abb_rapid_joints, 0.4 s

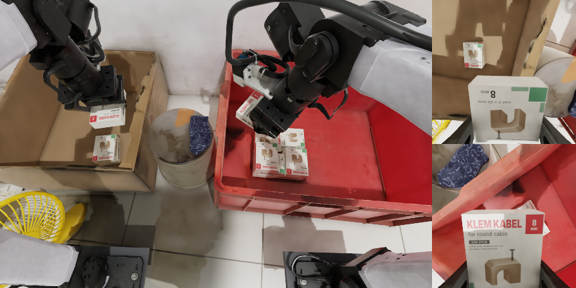R joints 27 93 80 -63 -3 -25, 304 -95 319, 20 17 -97, 78 -62 5, 65. L joints -2 97 83 -69 0 -12, 333 251 306, 13 0 -99, 18 -98 2, 65. Camera 46 6 730, 43 1 -90, 3 -100 0
T_ROB_R: MoveAbsJ [26.8,93.3,80.4,-63.2,-2.9,-24.6], vmax, fine, tool0;
T_ROB_R: g_MoveTo 65.3;
T_ROB_L: MoveAbsJ [-1.9,97.0,82.7,-69.0,-0.2,-12.4], vmax, fine, tool0;
T_ROB_L: g_MoveTo 65.2;

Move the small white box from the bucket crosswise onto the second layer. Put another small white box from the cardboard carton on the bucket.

T_ROB_R: MoveAbsJ [18.3,92.9,69.6,-56.1,-7.5,-44.7], vmax, fine, tool0;
T_ROB_R: g_MoveTo 54.2;
T_ROB_L: MoveAbsJ [-9.3,96.8,87.8,-72.3,-2.9,-22.2], vmax, fine, tool0;
T_ROB_L: g_MoveTo 53.5;
